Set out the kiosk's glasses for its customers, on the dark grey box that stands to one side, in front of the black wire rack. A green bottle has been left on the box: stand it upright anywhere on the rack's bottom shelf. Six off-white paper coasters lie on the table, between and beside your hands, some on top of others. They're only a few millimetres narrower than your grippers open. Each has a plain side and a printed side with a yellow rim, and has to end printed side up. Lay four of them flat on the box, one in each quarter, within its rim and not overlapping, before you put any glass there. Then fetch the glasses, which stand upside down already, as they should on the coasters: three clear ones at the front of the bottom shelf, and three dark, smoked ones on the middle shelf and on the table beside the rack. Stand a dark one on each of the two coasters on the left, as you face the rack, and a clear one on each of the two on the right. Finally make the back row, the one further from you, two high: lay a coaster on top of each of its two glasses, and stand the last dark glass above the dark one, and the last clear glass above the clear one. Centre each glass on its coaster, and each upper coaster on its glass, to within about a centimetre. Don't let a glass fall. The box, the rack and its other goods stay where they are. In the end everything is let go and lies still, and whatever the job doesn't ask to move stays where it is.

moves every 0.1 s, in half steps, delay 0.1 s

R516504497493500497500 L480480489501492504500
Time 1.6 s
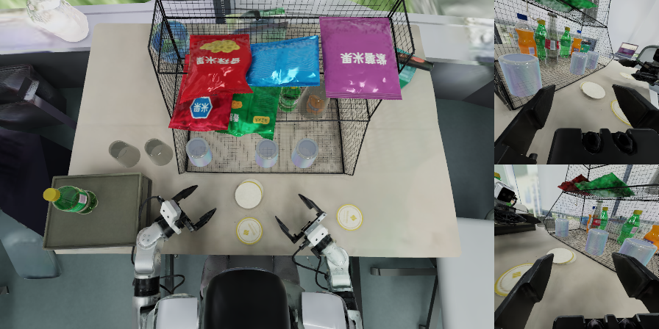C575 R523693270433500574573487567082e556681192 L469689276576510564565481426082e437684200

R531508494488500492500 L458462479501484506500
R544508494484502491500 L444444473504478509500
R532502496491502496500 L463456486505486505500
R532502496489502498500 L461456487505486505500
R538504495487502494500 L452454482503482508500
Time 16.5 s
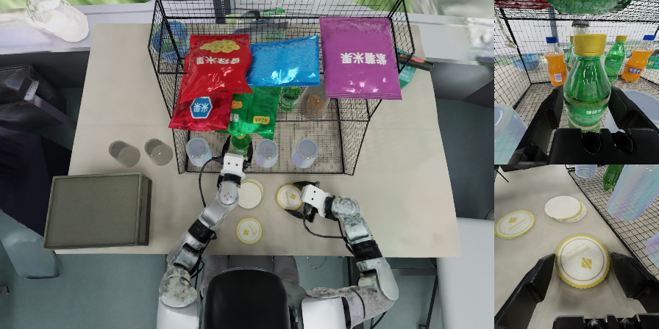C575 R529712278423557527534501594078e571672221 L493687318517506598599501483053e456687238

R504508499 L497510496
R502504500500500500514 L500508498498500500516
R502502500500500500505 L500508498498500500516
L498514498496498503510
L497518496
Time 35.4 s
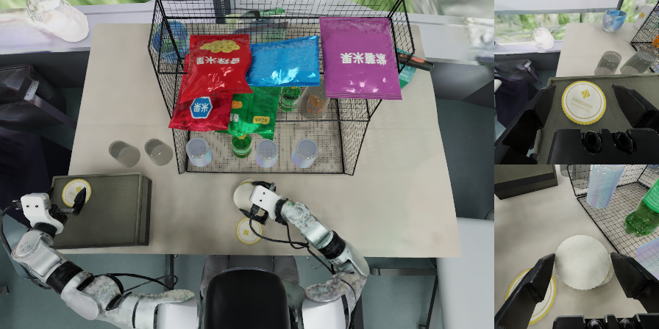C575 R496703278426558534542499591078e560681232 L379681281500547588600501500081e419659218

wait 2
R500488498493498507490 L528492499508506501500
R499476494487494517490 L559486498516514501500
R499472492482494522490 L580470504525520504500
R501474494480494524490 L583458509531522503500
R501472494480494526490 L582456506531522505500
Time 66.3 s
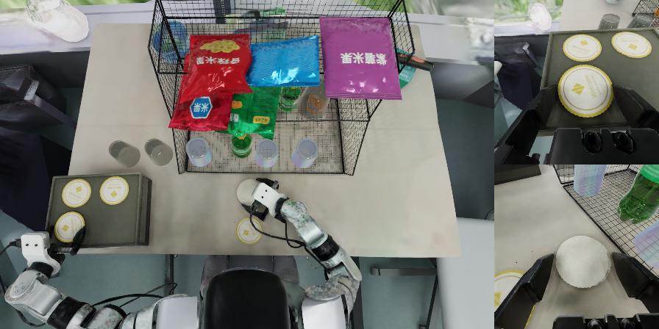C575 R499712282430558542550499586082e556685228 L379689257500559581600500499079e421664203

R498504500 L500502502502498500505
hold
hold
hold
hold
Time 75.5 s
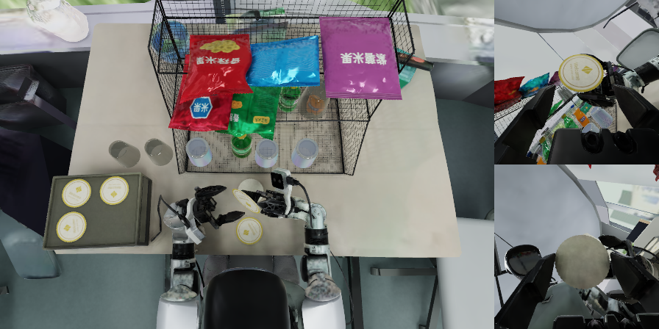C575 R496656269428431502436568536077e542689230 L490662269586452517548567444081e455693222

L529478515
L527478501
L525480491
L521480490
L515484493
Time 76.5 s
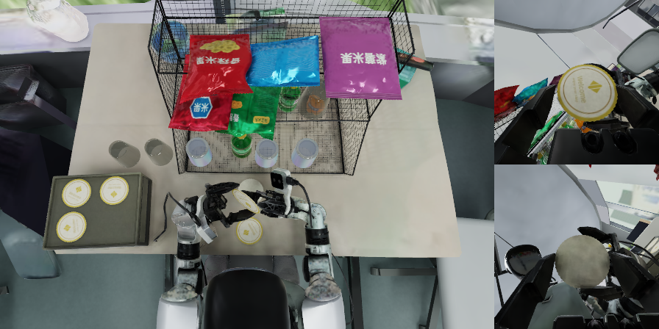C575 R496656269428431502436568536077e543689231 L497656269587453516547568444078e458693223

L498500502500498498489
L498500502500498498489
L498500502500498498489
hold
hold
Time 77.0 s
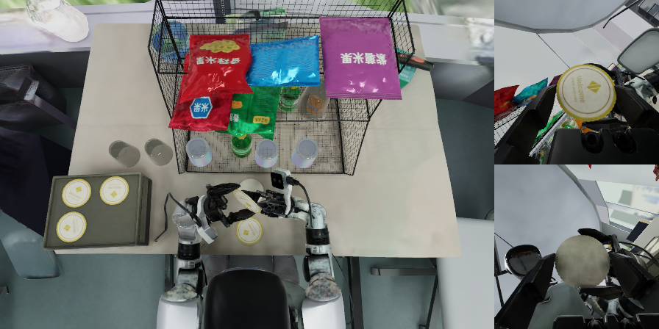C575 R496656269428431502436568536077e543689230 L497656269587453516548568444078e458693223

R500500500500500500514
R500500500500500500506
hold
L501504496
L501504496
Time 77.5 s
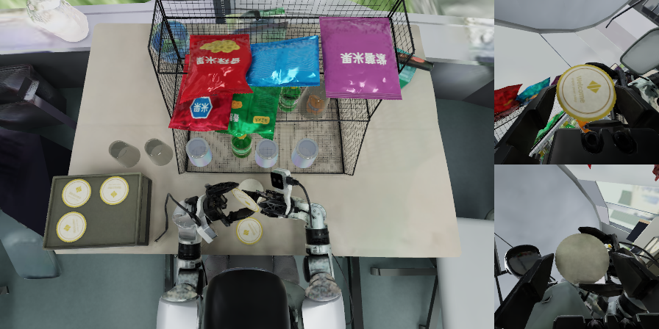C575 R496656269428431502436568536082e543689230 L497655270586451518549567444078e458693223

hold
hold
hold
R509504504 L495498493
R518508511 L490496488
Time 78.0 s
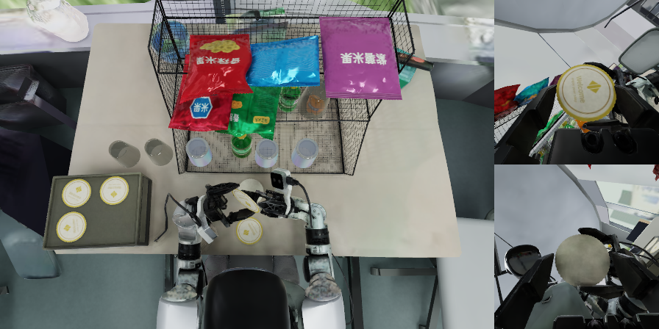C575 R497656269428431502436568536082e545688231 L497656269586452517549567444078e457693221

R535520516506506489500 L463498486490494502490
R548530520511512480500 L439500487480488504490
R551530515515518471500 L431498498474482505490
R546526508517522469500 L433494510472480505490
R543522500520522466500 L436496518469478506490
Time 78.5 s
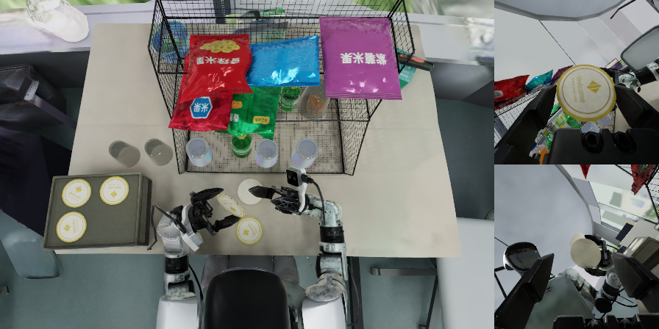C575 R506662272419442505450574545082e553685230 L486656267586459531551560439078e450692213

R540518499522522466500 L436500520466476504490
R540518499522522466500 L436502520466476504490
R541518501520524466500 L434502518466474504490
R541518501520524464500 L431504514467474506490
R541516503522524464500 L431506512469474506490
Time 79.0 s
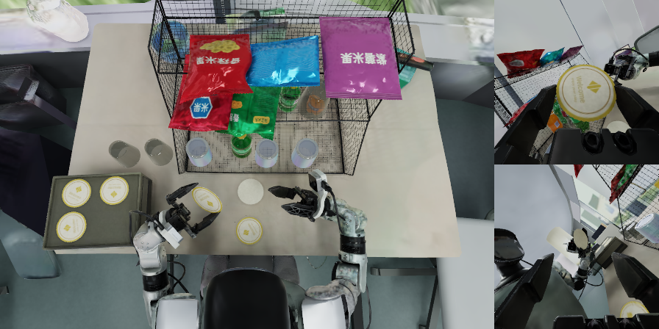C575 R515667271408464512478577560082e561682224 L472658270580474555560546434078e441688205

R543518502522524464500 L430508508468474504490
R543518502522524464500 L428510505468474504490
R545518502522524464500 L425512499468474504490
R545518502524524463500 L424514495469474506490
R547518504524524461500 L421516492468474504490
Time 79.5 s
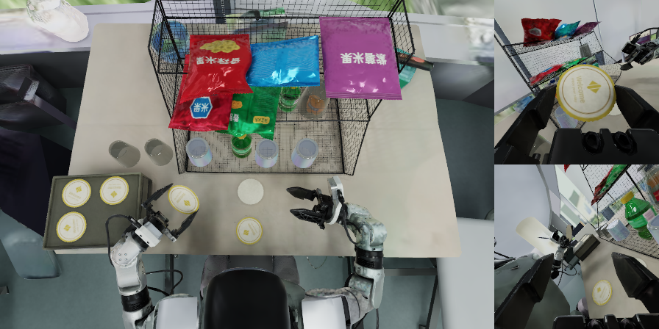C575 R523672270404486524508570571082e567678217 L458661270569493572570531435078e435681197

R547516504524524461500 L421516490468472504490
R549516503524524461500 L419518488468472504490
R550516505524524461500 L418518486469472506490
R550518505523526459500 L416520487469472506490
R552518505523526459500 L416522485469472506490
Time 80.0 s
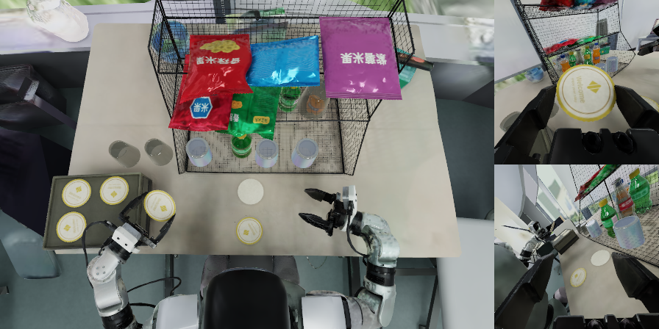C575 R533677270409509540539552576082e569675209 L442667267554517583581516444078e431673190

R552516505523524459500 L414526483469472506490
R552516505521524460500 L411528481469472506490
R538508505515518473500 L437516489480480504490
R537508503515516473500 L437518489481480506490
R541512505517518471500 L428526484479478506490
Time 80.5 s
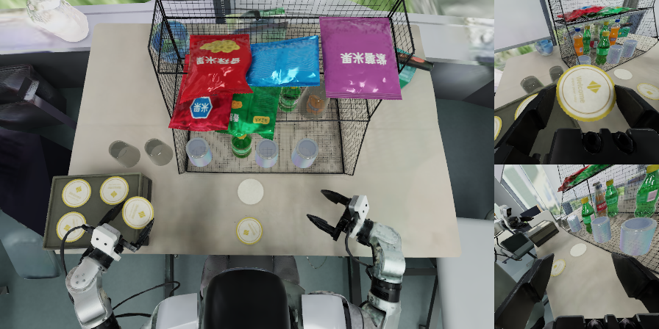C575 R540680270417520552556535575082e569674202 L430672265542532585588507453078e429667187

R537512503513518473500 L434524485481480506490
R537510503513518473500 L430528484481480506490
R537510502513516473500 L430530484479480508490
R539512501513516471500 L426534483479480508490
R529506501511512480500 L449520487487486506490
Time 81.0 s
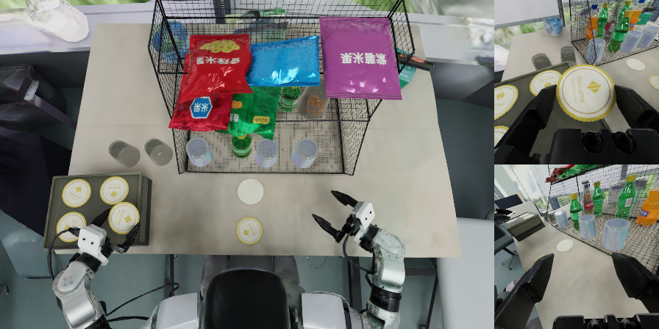C575 R546683270427528563568518571082e568674198 L418679262532546583593502464078e428665187

R527506501509510482500 L455516488489488506490
R524506500507510482500 L460512491489490506490
R526506499507510482500 L457514489489490506490
R522504500505510485500 L460512491491490506490
R522504500504508487500 L464510492493490505490
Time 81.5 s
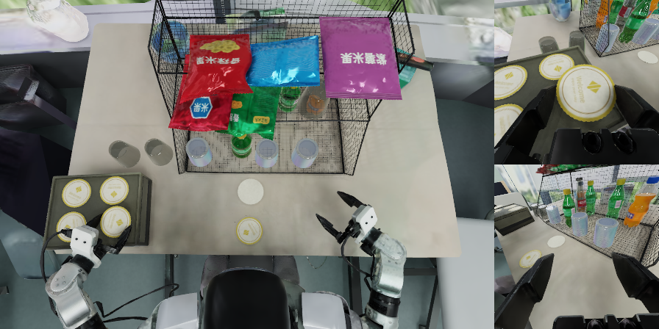C575 R549684270433531568573509568082e566674196 L412684260527553581595499469078e426663188

R520504498504508487500 L468504493493492507490
R520504498504508487500 L471502495495494507490
R518504499504508487500 L471500495495494507490
R518504499504506487500 L471502495495492507490
R516504499502506489500 L475498496497494507490
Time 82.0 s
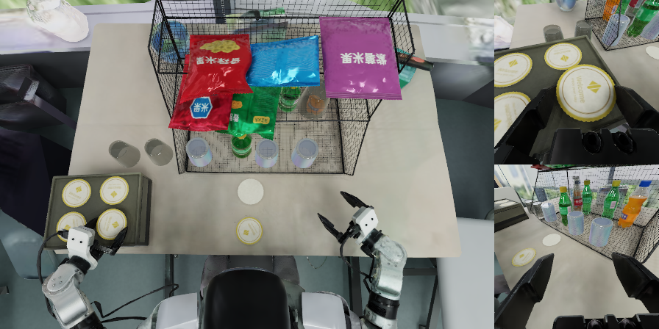C575 R550685271437532570575504566082e566674195 L408687259524557579596498473078e426663189

R516502499501504492500 L479496498499496506490
R514502499501504494500 L484492499501496506490
R514502499501504494500 L486490499501498506490
R514502498501504494500 L486490499501498506490
R514504498499504494500 L486490499501496506490
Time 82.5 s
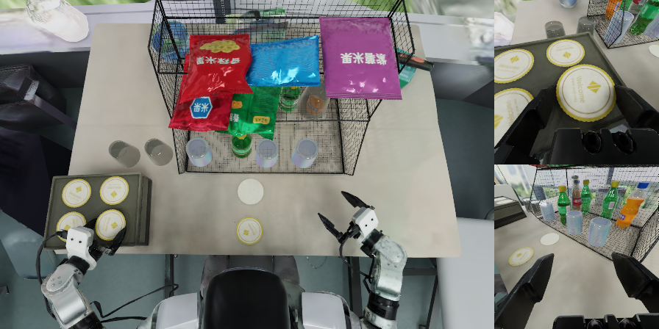C575 R551685271438533571576502566082e565674195 L407687259523557578596498473078e426662189

R510502498 L488490500501496506490
R506500501 L492494499
L496498499
hold
hold
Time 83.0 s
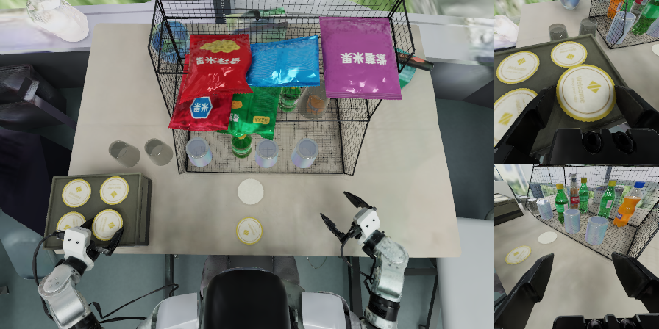C575 R552685271439534572576501565082e565674195 L406686259521557579597500474078e426662189

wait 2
L502508502
L507516503
L509520503
L509518503
L507510503
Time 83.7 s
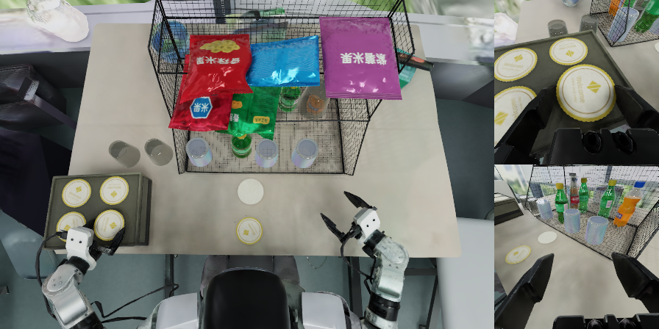C575 R552685271439534572576501565082e566674195 L407688259520558579597500475078e426663189

L505504503
L502502502500502500514
L502502502502502498506
hold
hold
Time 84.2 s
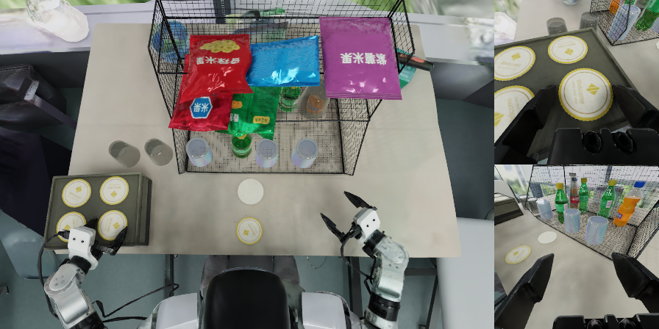C575 R552685271439534572576501565082e566674195 L407689259520558579597501475081e426663189

hold
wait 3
L500478502510500498500
L500458502519500494500
L492454532526496495500
L484460560526494495500
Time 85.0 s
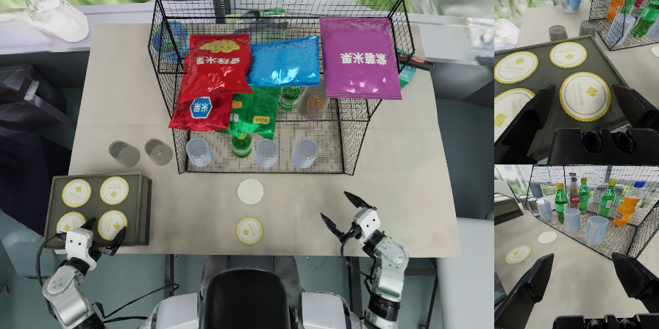C575 R552685271439534572576501565082e566674195 L407685260522551583597500475081e426665190

L483476562520494496500
L483492562510492498500
L486498570506490499500
L485500576502490500500
L489502575498486500500
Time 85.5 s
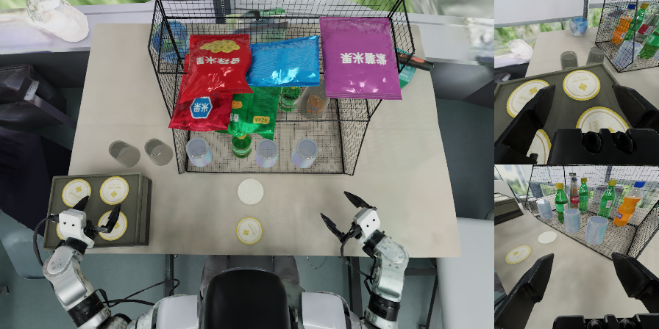C575 R552685271439534572576501565082e566674195 L403681276517540590598502480081e423667201

L491500577494484501500
L495500574492484501500
L496508566486482501500
L497518553484482499500
L500520543484482499500
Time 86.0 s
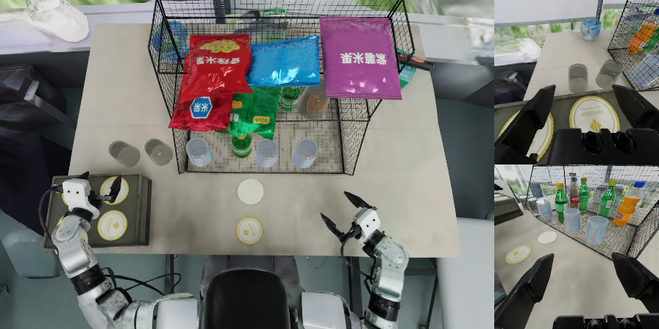C575 R552685271439534572576501565082e566674195 L402681294505545589600501494081e421666214

L500516535486486501500
L502508520490492502500
L501510514490492502500
L501510514490490500500
L501506516492490499500
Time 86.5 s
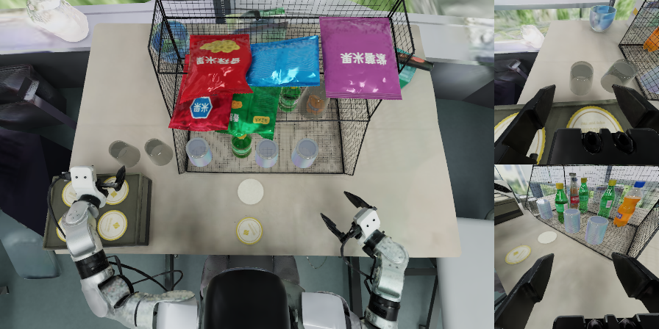C575 R552685271439534572576501565082e566674195 L402684298499552586600500501081e421666219

L502510514492492499500
L502510514492492499500
L504510513492492499500
L502508512492492501500
L503504508
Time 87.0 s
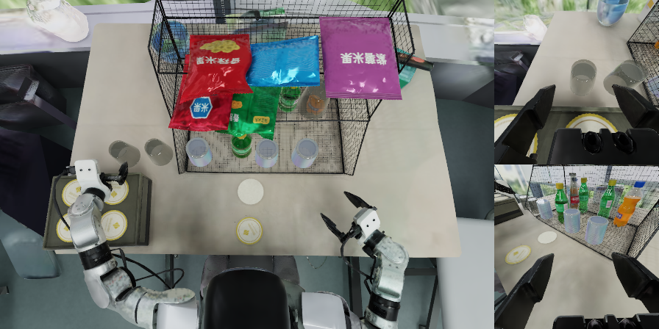C575 R552685271439534572576501565082e566674195 L403687300493558581600500508081e422666223

L503498506
L503494504
L503492504
L503492506
L503492506
L501492504
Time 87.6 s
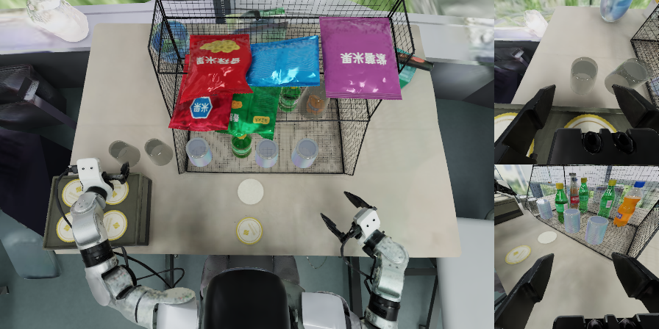C575 R552685271439534572576501565082e566674195 L403687300493558581600500509081e422666224

L500494502
hold
hold
hold
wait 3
L498516523500500500490
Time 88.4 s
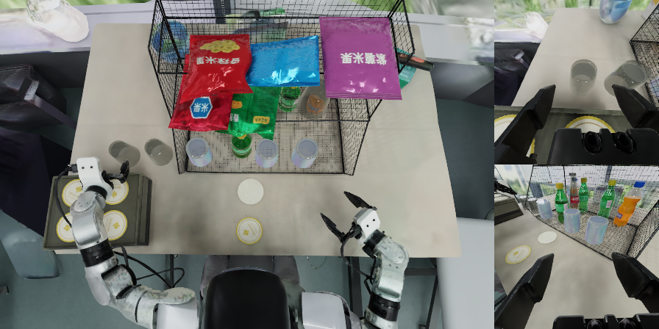C575 R552685271439534572576501565082e566674195 L403687301492558581600501509081e423666226

L496534547500500500490
L493548560500500500494
L491558552
L491546530
L493538519494500503500
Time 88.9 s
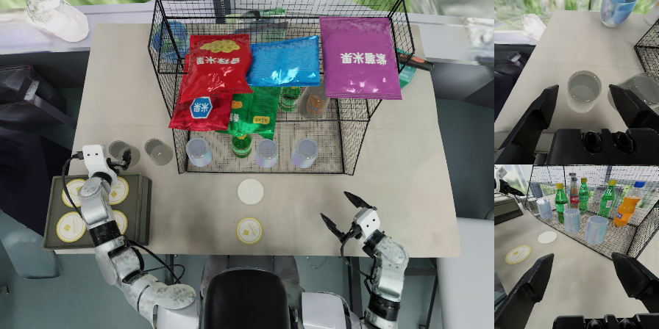C575 R552685271439534572576501565082e566674195 L402692312493556583600500509072e426665236

L497532519
L501528514496500501475
L501522504496502501475
L503520495494502501487
L505520495494502501500
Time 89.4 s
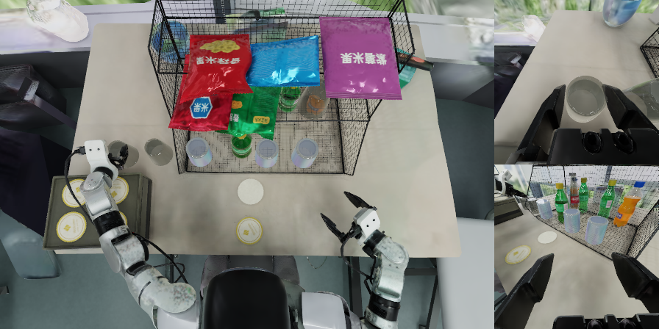C575 R552685271439534572576501565082e566674195 L401694315493555583600500509052e429664240

L505520495494500501500
L505520495494500501500
L505518495494500499506
L505518495494500499500
L503518495494500499500
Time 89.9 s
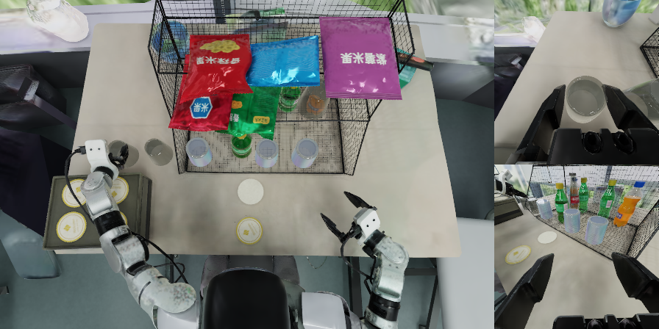C575 R552685271439534572576501565082e566674195 L401694316492555583600501508052e428664240

L503516495
L503506493
L503494491
L504476489
L502458489
L501460496
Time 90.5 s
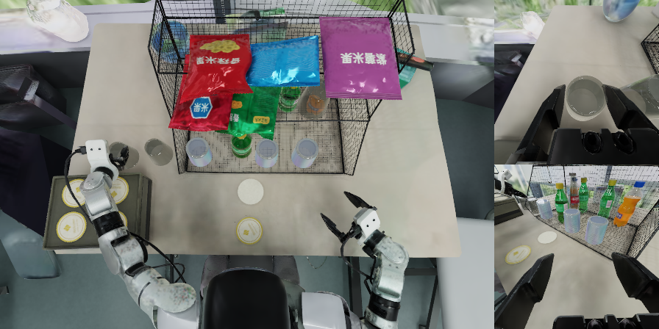C575 R552685271439534572576501565082e566674195 L402694313492561579600502509052e428663239

L501464506508502499500
L500468510510502500500
L497470509510500500500
L496470509510500500500
L498470511510500500500
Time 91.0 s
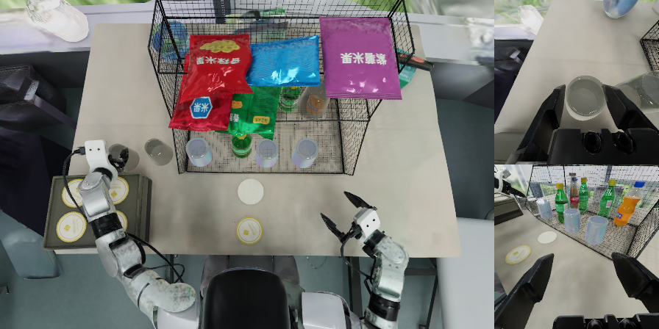C575 R552685271439534572576501565082e566674195 L402692313493561579600501509052e427663239

L497476509508500501500
L499482506506500501500
L501488506
L501494504
hold
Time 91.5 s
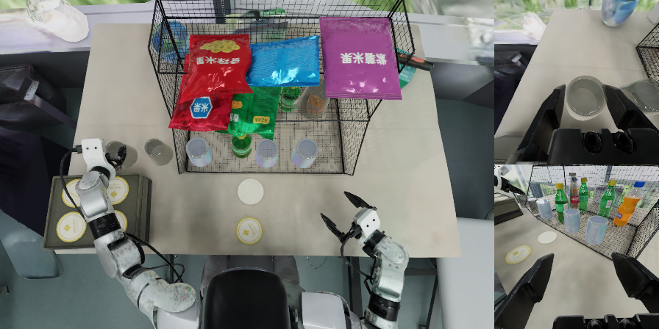C575 R552685271439534572576501565082e566674195 L402689314493558581600501508052e427663239

hold
hold
L506506513500494500500
L513514526500488500500
L514522530500484500500
L511528525496484501500
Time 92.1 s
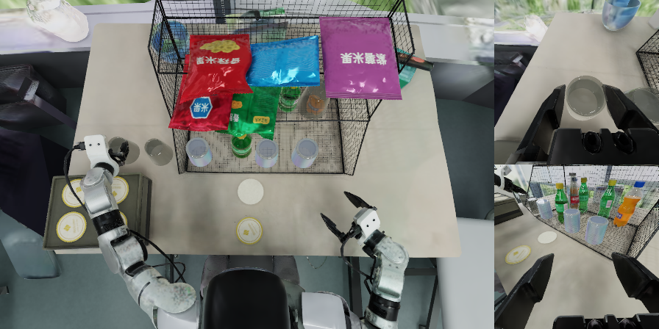C575 R552685271439534572576501565082e566674195 L404691318489557582599500514052e429663241

L502526514496488503500
L499522506498494502500
L498516500
L502508500
L502506500498502502515
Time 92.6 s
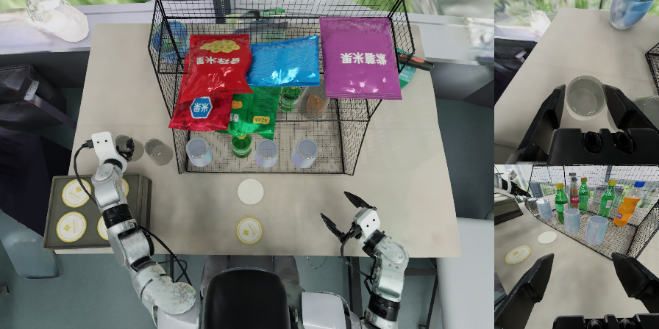C575 R552685271439534572576501565082e566674195 L404694320484557581598500519052e431664244

L504506499498502502515
L504508499496502501509
L504508499
L504508497
L502504500
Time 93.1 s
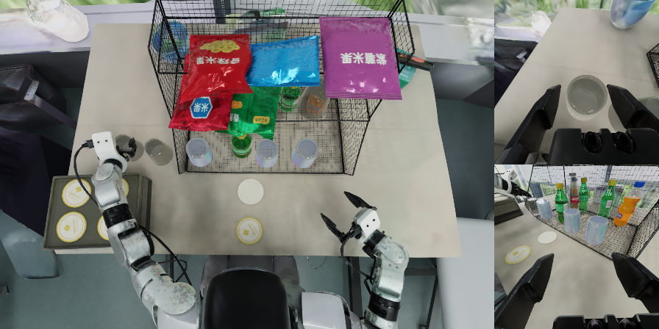C575 R552685271439534572576501565082e566674195 L404694320484558580598501519066e431664244

L502506498496500499500
L501514496489500498500
L501516494485500497500
L501520492481500497500
L500524490481500497500
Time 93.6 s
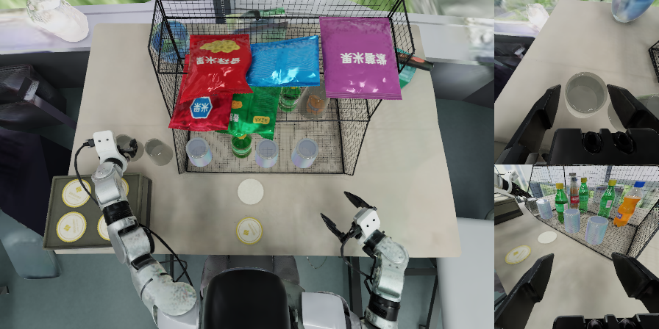C575 R552685271439534572576501565082e566674195 L405696319485563576598501519066e432662246

L498520490484500499500
L499516492490500500500
L499508496
L502502500498500500479
L502502500498500500479
